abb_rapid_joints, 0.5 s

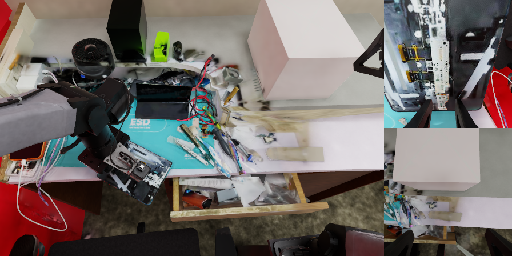R joints -14 76 100 -83 -6 -12, 277 -358 315, 52 -1 -86, -1 -100 0, 92. L joints -32 101 64 -52 0 93, 256 156 23, -1 1 -100, -82 58 2, 31. Camera 48 1 556, 48 -9 -87, -10 -99 5
T_ROB_R: MoveAbsJ [-14.3,75.5,99.8,-83.1,-6.5,-12.4], vmax, fine, tool0;
T_ROB_R: g_MoveTo 92.0;
T_ROB_L: MoveAbsJ [-32.0,101.4,63.7,-52.5,0.4,93.3], vmax, fine, tool0;
T_ROB_L: g_MoveTo 30.9;

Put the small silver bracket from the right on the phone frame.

T_ROB_L: MoveAbsJ [-28.5,102.6,71.6,-58.7,0.3,91.4], vmax, fine, tool0;
T_ROB_L: g_MoveTo 31.0;
